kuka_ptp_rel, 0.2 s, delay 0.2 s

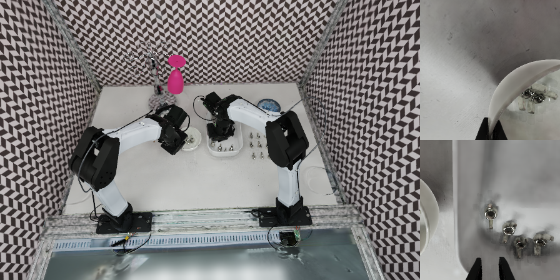R joints 36 113 88 -57 -5 27, 318 -58 85, 5 15 -99, 16 -98 -14, 19. L joints -34 98 64 -39 2 -83, 298 102 68, 20 -19 -96, 73 -63 28, 6. Camera -184 -2 891, 53 -3 -85, -4 -100 1

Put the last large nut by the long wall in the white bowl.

R: PTP_REL {A1 0.24, A2 0.82, A3 -0.25, A4 0.79, A5 0.49, A6 0.21}
R: GRIP(19.3)
L: GRIP(0.0)
